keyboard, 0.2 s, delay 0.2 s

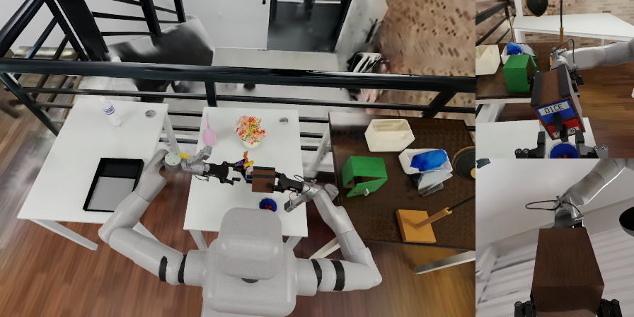R 132 969 491, -96 -24 16, -8 -32 -94, 60. L -3 945 502, 98 21 -7, -7 0 -100, 35. Camera 1279, 0 85 52, 100 0 0

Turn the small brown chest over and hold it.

R> w1 i4 x14 L> x1
